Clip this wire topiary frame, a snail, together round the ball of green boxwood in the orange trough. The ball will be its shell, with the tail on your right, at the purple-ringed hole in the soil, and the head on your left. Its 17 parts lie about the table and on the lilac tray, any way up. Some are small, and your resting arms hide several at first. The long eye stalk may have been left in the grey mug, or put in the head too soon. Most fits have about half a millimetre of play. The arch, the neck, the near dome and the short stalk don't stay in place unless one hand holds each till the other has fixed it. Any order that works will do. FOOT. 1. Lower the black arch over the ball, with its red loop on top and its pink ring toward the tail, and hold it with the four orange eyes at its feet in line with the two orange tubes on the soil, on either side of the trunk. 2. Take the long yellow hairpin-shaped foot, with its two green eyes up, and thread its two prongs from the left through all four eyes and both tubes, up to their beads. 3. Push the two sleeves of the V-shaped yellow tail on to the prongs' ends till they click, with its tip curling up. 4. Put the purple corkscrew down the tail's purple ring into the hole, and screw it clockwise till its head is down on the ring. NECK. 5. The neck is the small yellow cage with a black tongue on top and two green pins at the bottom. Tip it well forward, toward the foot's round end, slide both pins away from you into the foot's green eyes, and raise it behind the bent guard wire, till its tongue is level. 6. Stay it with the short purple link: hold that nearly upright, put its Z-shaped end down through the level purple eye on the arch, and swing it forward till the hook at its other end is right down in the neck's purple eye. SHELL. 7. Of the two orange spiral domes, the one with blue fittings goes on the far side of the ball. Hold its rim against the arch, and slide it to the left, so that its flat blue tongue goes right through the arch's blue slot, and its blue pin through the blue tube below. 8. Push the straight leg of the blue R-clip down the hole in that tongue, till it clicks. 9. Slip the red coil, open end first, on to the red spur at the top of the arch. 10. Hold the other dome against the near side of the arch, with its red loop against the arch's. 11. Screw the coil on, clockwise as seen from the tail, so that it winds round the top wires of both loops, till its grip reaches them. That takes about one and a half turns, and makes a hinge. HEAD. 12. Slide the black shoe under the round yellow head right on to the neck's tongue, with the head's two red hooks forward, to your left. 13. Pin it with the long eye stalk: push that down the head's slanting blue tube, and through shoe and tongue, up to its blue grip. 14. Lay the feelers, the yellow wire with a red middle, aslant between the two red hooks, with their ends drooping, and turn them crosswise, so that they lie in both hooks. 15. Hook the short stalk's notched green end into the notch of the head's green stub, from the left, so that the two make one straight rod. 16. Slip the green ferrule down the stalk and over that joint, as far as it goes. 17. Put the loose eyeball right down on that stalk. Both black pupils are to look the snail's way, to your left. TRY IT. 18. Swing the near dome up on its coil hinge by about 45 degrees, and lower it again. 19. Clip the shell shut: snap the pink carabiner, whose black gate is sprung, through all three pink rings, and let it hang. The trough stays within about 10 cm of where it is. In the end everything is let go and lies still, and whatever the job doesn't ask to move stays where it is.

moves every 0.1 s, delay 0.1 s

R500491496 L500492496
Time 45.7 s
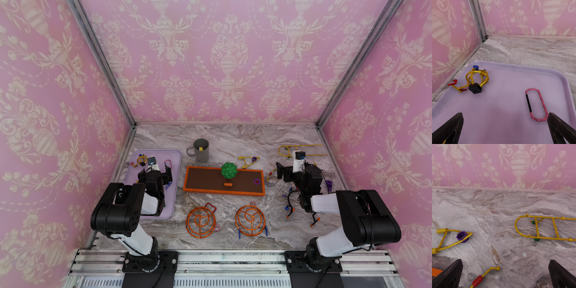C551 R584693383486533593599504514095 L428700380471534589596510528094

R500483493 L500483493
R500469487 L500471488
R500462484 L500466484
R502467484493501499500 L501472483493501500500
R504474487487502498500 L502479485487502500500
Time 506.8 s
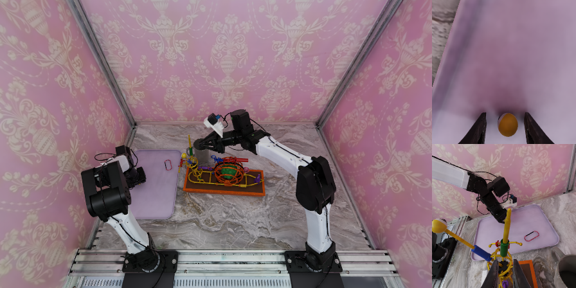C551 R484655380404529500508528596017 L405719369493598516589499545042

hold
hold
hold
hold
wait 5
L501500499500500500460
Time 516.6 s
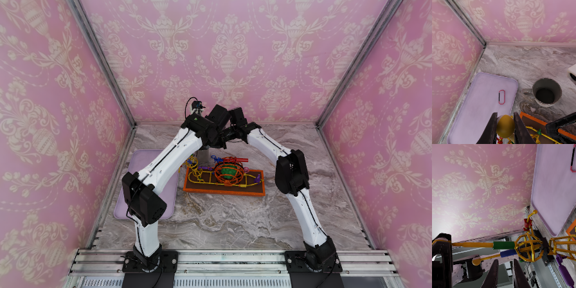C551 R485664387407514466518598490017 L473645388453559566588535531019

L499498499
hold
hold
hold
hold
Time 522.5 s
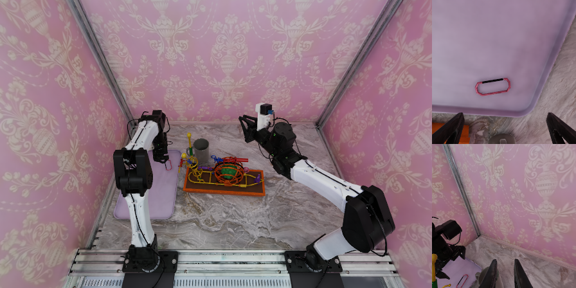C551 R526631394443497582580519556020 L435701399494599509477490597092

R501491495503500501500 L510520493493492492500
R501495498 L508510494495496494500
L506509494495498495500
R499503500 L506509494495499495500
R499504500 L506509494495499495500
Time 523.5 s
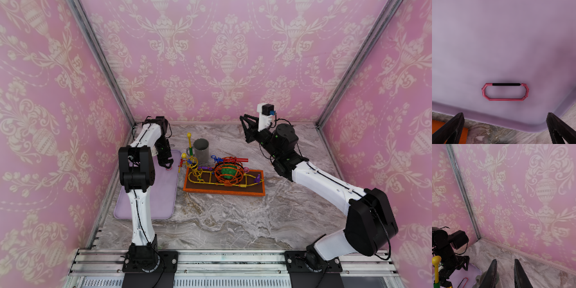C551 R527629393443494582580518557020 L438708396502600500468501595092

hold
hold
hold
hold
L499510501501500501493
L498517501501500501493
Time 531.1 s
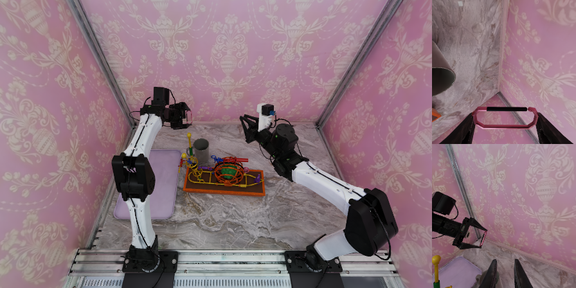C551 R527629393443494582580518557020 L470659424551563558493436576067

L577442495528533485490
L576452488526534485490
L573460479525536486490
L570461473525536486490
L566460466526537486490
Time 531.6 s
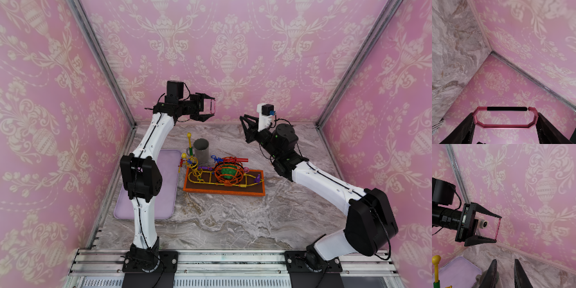C551 R527629393443494582580518557020 L498640421581536547504417556067

L562458460527537486490
L551463461525533487490
L540469465522528489490
L523480478517519492490
L512487490513512494490
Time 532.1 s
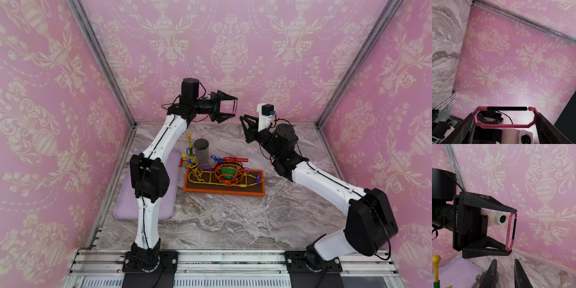C551 R527629393443494582580518557020 L521628405598514514509406532067

L506493497509507496490
L505496500507504497490
L503497501507503497490
L503496502507503498490
L502498502505502498490
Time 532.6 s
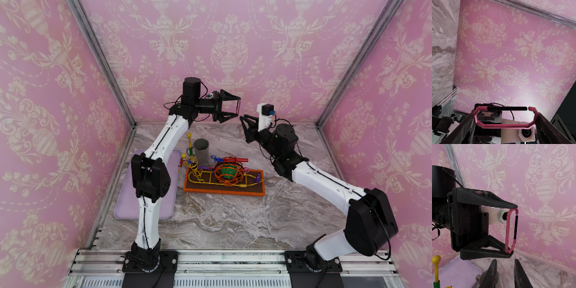C551 R527629393443494582580518557020 L523625403599511508508404526067

L502500502503501499490
hold
hold
hold
hold
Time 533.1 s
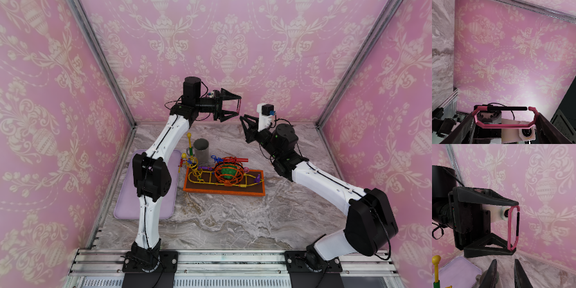C551 R527629393443494582580518557020 L523625404599509507507403522067

hold
L500502500
L500502500
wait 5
R497500508
R496499514500500501500
R494498519
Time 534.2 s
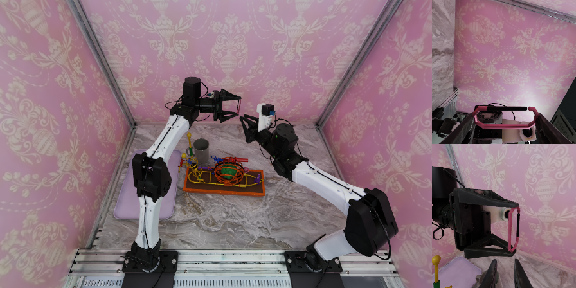C551 R527629393443494582580518557020 L523625404599509507507403522067

R492500521
R494503517499500501500
R494503514
R493501512
R492500513
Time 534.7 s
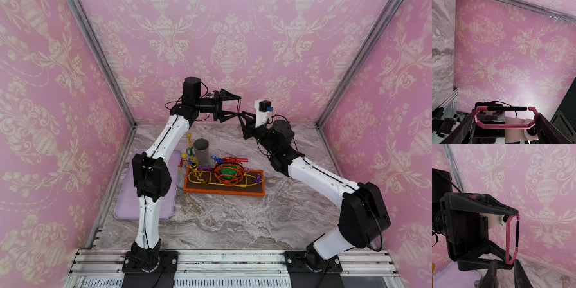C551 R525628397444493582580519557020 L523625404599509507507403523067

R491502513
R490503513
R492504511
R494504509
R496505507
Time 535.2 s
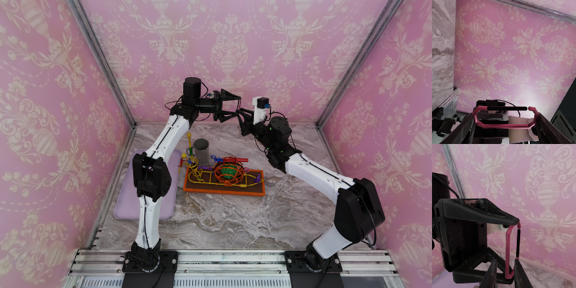C551 R523627400444493582580519557020 L523626404599509507507403523067

R496505507
R497505505
R498503503
hold
hold
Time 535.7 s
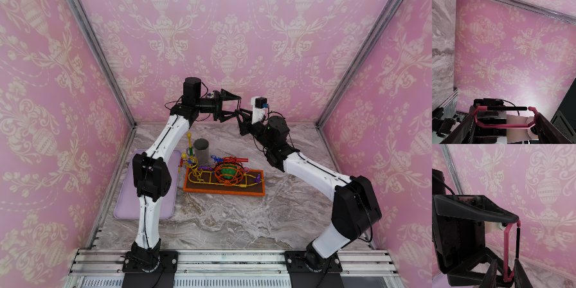C551 R522629401444494582580519557020 L523626404599509507507403523067

hold
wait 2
R501499501
R501498501
R501498501500500500480
R501500500499500500480
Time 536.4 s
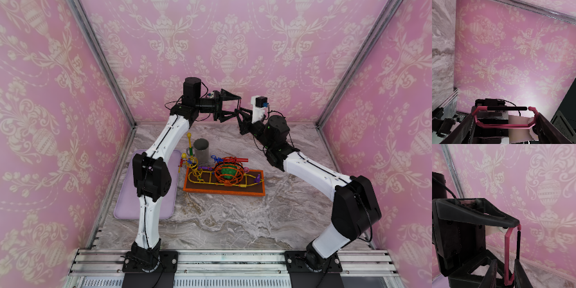C551 R522628402444493582580519557020 L523626404599509507507403523067

R501502500499500500494
hold
hold
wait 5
L500499500500500500514
L500499500500500500513
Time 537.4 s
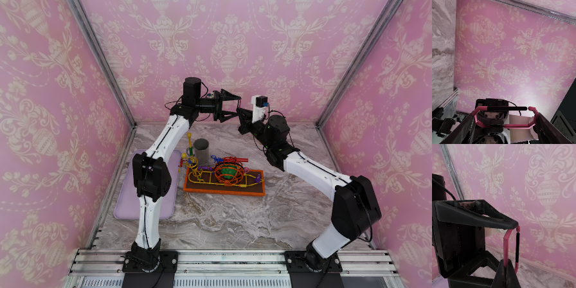C551 R522627402444493583580520556003 L523626404599509507507403523067

L491499500500500500511
L484498500
L481498499
L480495498
L483492494
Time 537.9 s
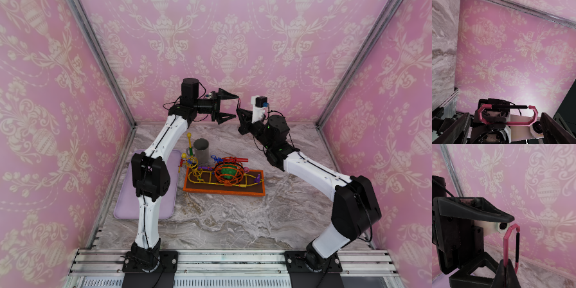C551 R522628402444494583580520556003 L521627405599510508508404525078

L487491492503502499500
L489491491502503499500
L489491492503503499500
L488492493503503499500
L488493493502502500500
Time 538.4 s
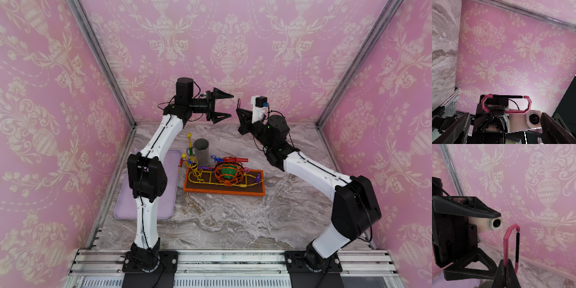C551 R522628402444494582580520556003 L516627405599510509507403525078

L491493492502502500500
L494493492502503499500
L496493492502503499500
L496494494502503499500
L497494494502502499500
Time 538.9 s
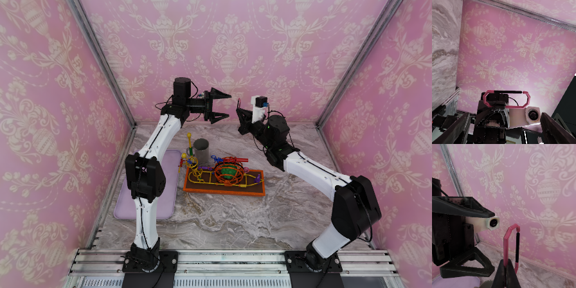C551 R522628402444494582580520556003 L514626405599510509508404525078

L497493494502502499500
L497494495502502499500
L498494497503502499500
L499497499
L500498500
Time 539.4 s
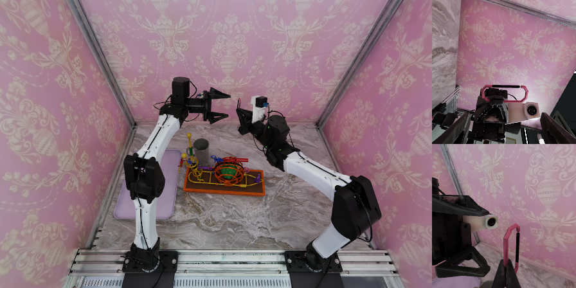C551 R522628402444493582580520556003 L513625404599509508507403524078

hold
hold
hold
R505505487500502491498
R511512474500505483498
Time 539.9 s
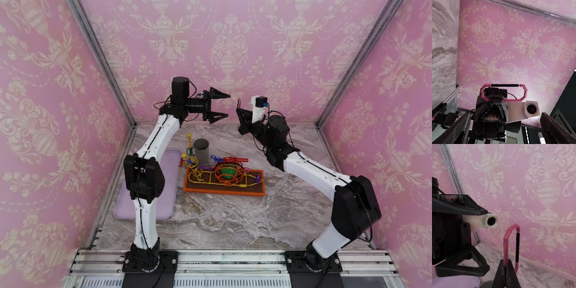C551 R522628402444494582580520556003 L513625403599509507507403523078

R521522457501507472498
R526527447502508464498
R532537445502508459498
R536546449501508455498
R539556453500507453498
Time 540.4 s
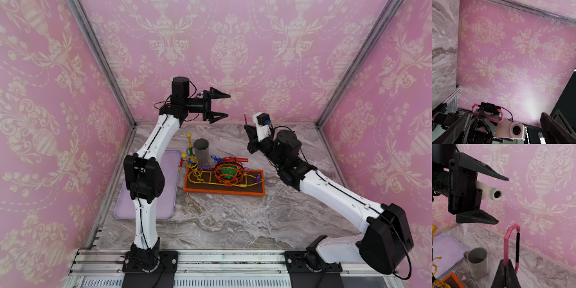C551 R530634382448508585585491553003 L513625403599509507507403523078

R540562455499505452498
R538566457499503450498
R537567458499501449498
R527570464499499447498
R521572469499498445498
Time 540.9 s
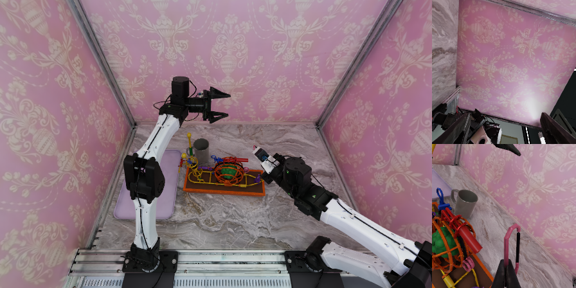C551 R542652364459529586571451550003 L513624403599509507507403523078

R512569475501497444498
R510565478503496444498
R507552490504497451498
R506541499506497458498
R503525513505500472498
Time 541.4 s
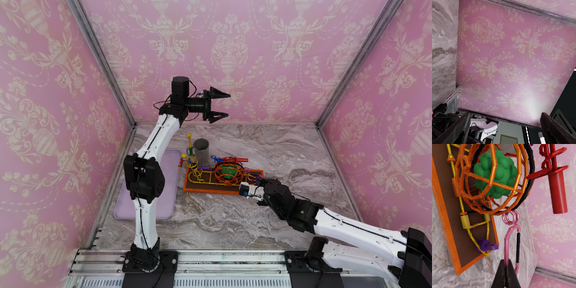C551 R543679351476550583518418555003 L513624403599509507507403523078

R499513520505502483498
R498502518504502492498
R498494513504502497498
R499488509504502500498
R499489507503502500498
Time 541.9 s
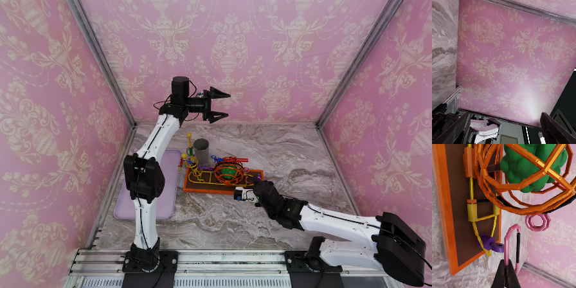C551 R543687354485553584501416554003 L513624403599509507507403523078

R500490506503502499498
R500491506502502499498
R501494505
R502499503
R502503500
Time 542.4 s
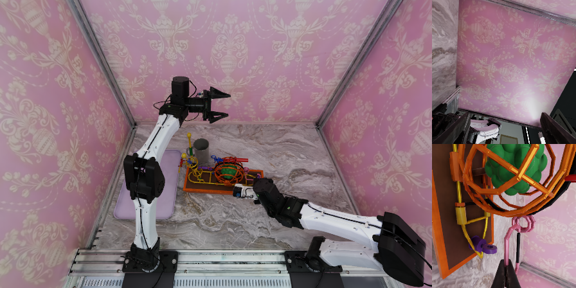C551 R542683356485550585503414551003 L513624403599509507507403523078

R501503499
R501502499
R500502499
R500502499
hold
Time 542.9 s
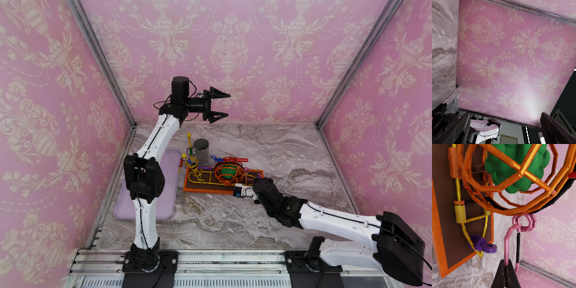C551 R542684356487550585503414551003 L513624403599509507507403523078

hold
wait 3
R498499502
R498498504
R498498506
R498498507
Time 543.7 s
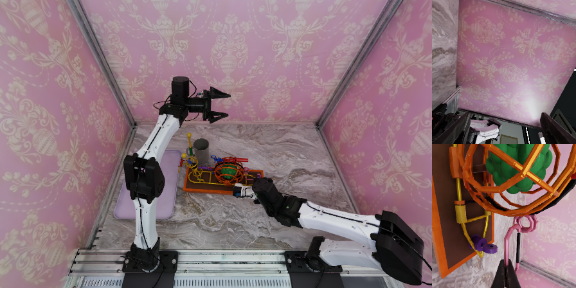C551 R542684356487551585502414552003 L513624403599509507507403522078

R498499505
R497499503
R497498502
R497498502
R497498502
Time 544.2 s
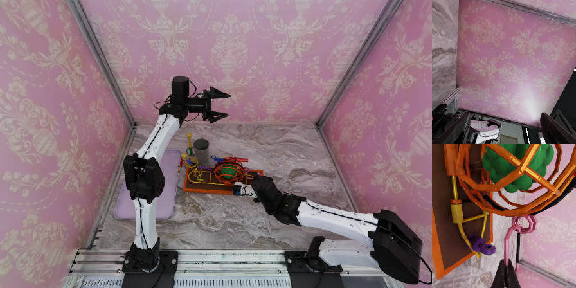C551 R543684358488551585501415552003 L513624403599509507507403522078

R497498501
R498498501
R498498501
hold
hold
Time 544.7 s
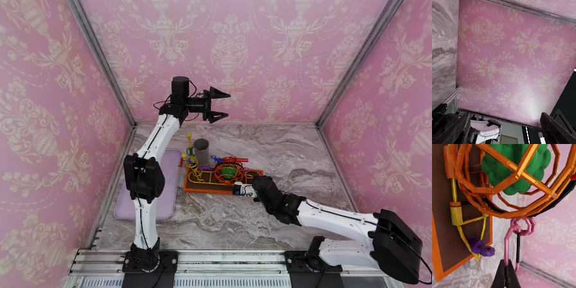C551 R542684358487551585502414552003 L513624403599509507507403522078

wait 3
R501501503
R502501506
R503501509
R501500510
R500499510
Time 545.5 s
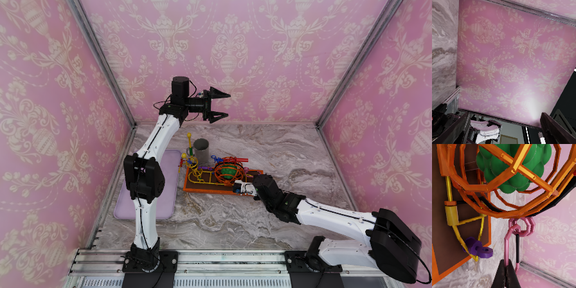C551 R543684360487551585502415552003 L513624403599509507507403523078

R500499509
R500499507
R500499507
R499498508
R499498507
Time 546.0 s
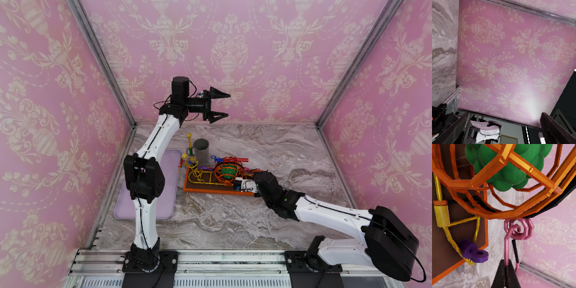C551 R544685363488552585502415552003 L513625403599509507507403523078

R498497504
R497498501
R497498501
R498498501
R498498501
R498498501
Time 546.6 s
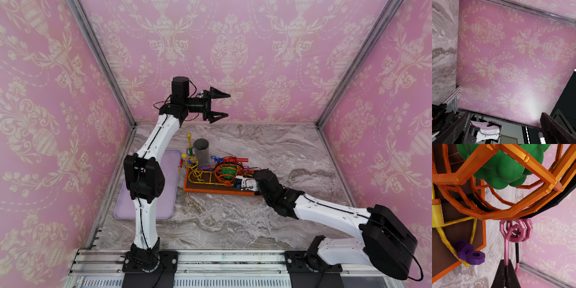C551 R544684365488552585502415552003 L513625403599509507507403523078

R498498500
R498499500
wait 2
R502498501
R504497503501501500498
R506498502
R509498500
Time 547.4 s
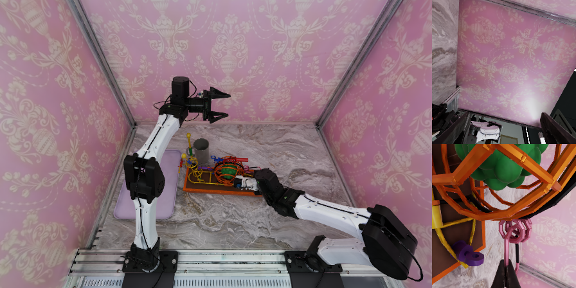C551 R544684365487551585502415552003 L513625404599509507507403523078

R508498499
R507499498
R506501497
R506503497
R507503497
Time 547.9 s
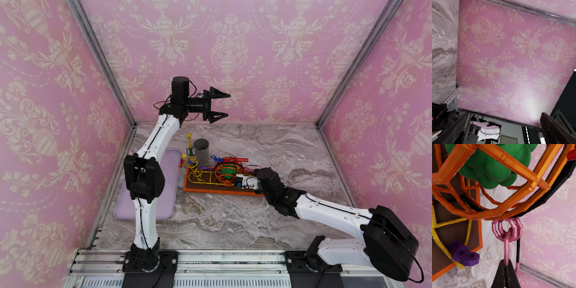C551 R544683366486550586503414551003 L513625404599509507507403523078

R507503497
R507504497
R506505497
R504505497
R503504498
R502503499
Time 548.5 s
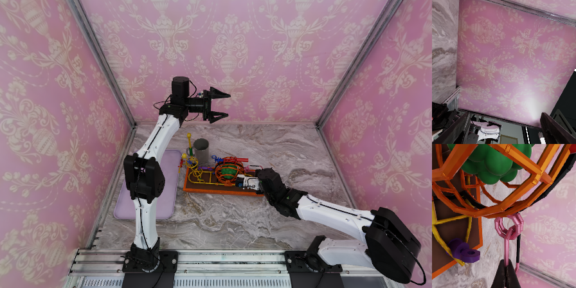C551 R545683365487550586503414551003 L513625404599509507507403523078

R502503499
R502502499
R502502499
hold
hold
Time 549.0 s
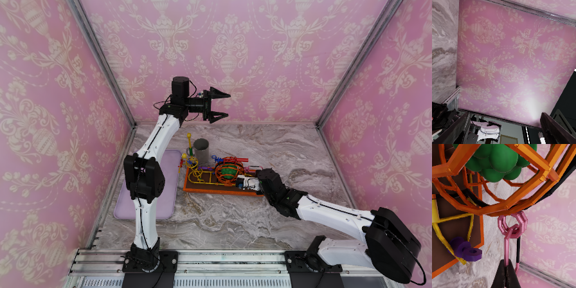C551 R545684365487551585502414551003 L513625404599509507507403523078

hold
R498505499501500510498
R495510498502499521498
R492514499503498533498
R489514500503498541498
R487512502502498543498
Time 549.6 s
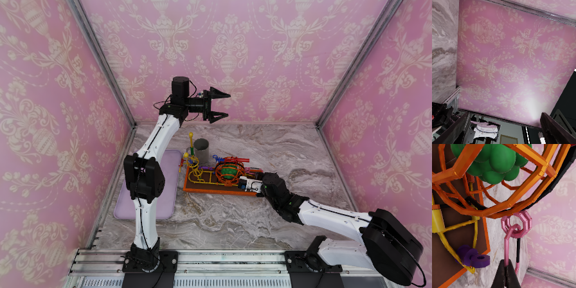C551 R545687364478544587519415549003 L513625404599509507507403523078

R486511502501498543498
R486508501501497536498
R487506500500497529498
R491502499500497519498
R494502499499497511498
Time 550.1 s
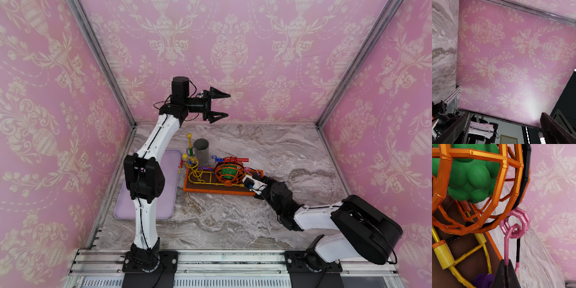C551 R543691365462528588554429545003 L513625404599509507507403523078

R495501499499498507498
R495500499499498505498
R495501499499498503498
R495500499500498503498
R496500500
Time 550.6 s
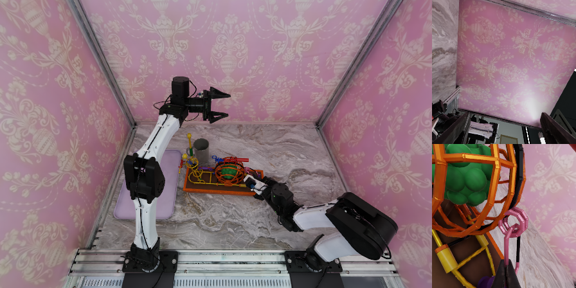C551 R542691365460526588558433546003 L513625404599509507507403523078

R497500499
R497499499
R498499500
hold
hold
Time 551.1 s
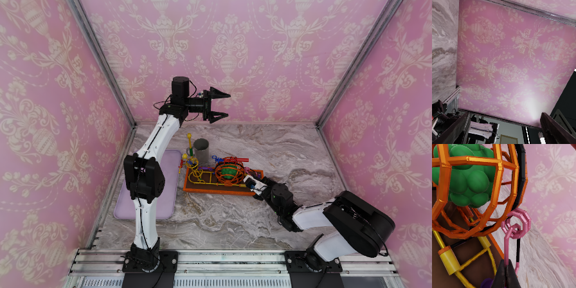C551 R542691365459526588559434547003 L513625404599509507507403523078

hold
hold
hold
R500499500500500500514 L487497506501496501500
R500499500500500500513 L475494512502493501500
R502498493500500500510 L456488520505488501500
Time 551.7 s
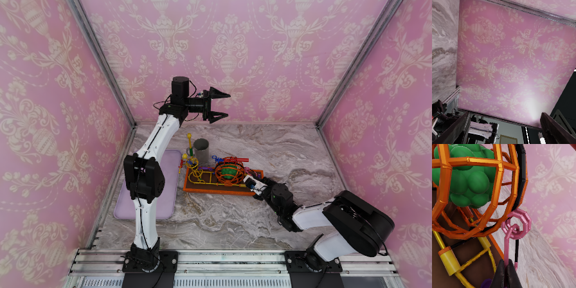C551 R541691365459525588559434547010 L512624404599509508507403523078

R504496485 L443484524508484502500
R512491484 L436481523510482502500
R517486485 L435475517511482503500
R523480494 L435472509512482505500
R527478498496501497500 L434468501514482506500
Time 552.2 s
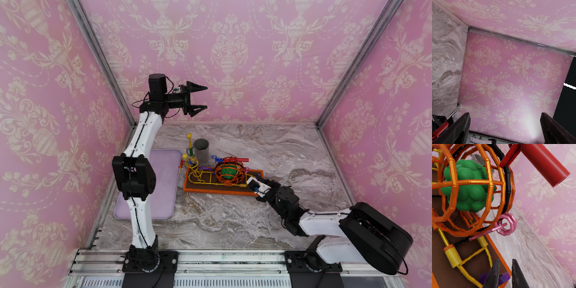C551 R544685361457521588561434545015 L489624416595511530505402521078

R532477506493503495500 L433471494516480510500
R532474512490505494500 L433477490516479513500
R528482516487507494512 L436495485515477519500
R525494516484509494512 L438512482513476524500
R530499517480514495520 L444527476510478528500
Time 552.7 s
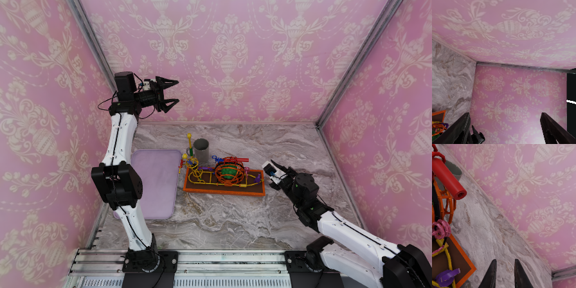C551 R556668366465518592566435538020 L463618417583514554512401509078

R539494520478520497514 L449532472508481531500
R542489517481521498507 L460527472507486528500
R541491510483520498500 L469522474505490525500
R528505500486513498500 L481512482504494517500
R517512496489508498500 L490504489504497511500
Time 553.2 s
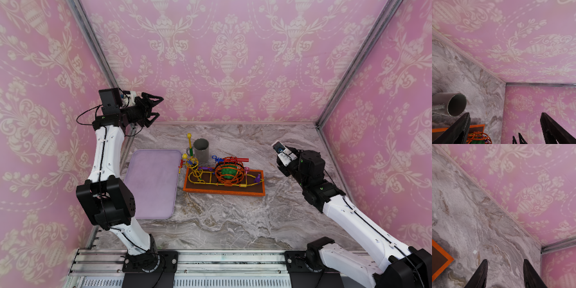C551 R568659375484534593573441534039 L445630409561533573539408509078

R509513495492505498500 L496500492503499507500
R507508497495503498500 L498498493503500504500
R506503498497503499500 L499496492502500503500
R505500498498502499500 L499495492502500503500
R504499499 L499494493502500502500
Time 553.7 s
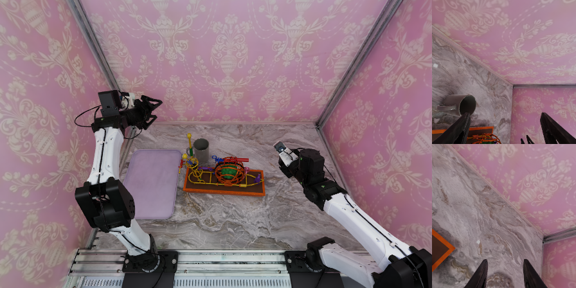C551 R571663374490543590574443536039 L442632407556537574546412509078

R503497500 L499495495
R502496500 L499498498
R501497500
R500498500 L500503501
R500498500 L500503501
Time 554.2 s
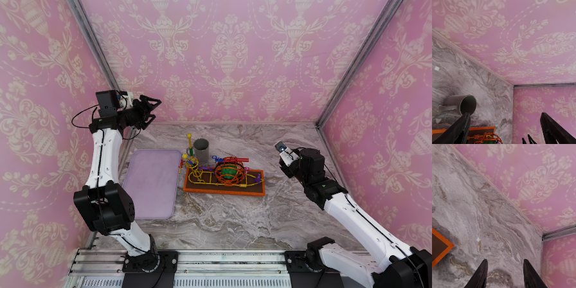C551 R572662374491544590574442535039 L442630406555536575548412507078

R500498500 L500502501
R500498500 L500502501
R499498500
R499498500
R499498500
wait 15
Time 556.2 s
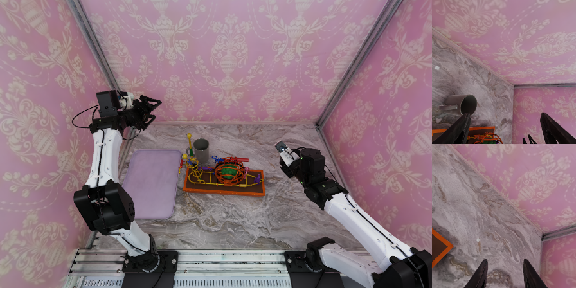C551 R572662374491543590574442535039 L442631406555536575548412507078

hold
hold
hold
hold
hold
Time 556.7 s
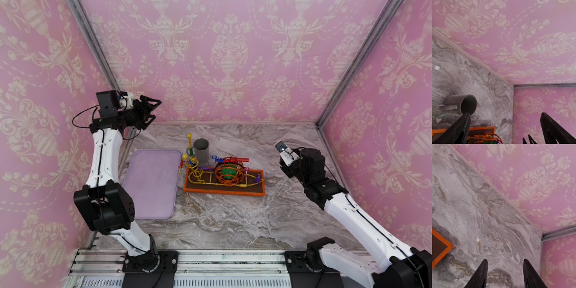C551 R572662374491543590574442535039 L442631406555536575548412507078

hold
hold
hold
hold
hold
